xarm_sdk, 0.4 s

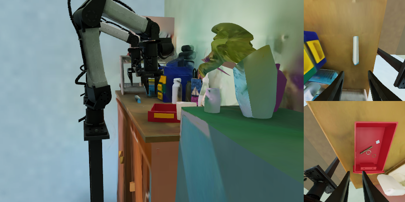R 235 -217 112, 7 7 -100, 93 -38 4, 27. L 260 194 102, 2 -8 -100, -100 4 -2, 54. Camera -33 -1180 249, 26 95 -17, 96 -27 1
right.set_servo_cartesian([234.9, -216.8, 112.1, 177.6, -5.1, 68.1])
right.set_gripper_position(247)
left.set_servo_cartesian([259.6, 193.7, 101.6, -178.6, -4.8, -92.6])
left.set_gripper_position(486)

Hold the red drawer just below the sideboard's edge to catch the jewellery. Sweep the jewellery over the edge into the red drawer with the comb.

right.set_servo_cartesian([231.5, -211.9, 110.1, 179.8, -5.8, 68.4])
right.set_gripper_position(250)
left.set_servo_cartesian([258.3, 197.7, 107.5, -178.4, -4.6, -93.1])
left.set_gripper_position(496)
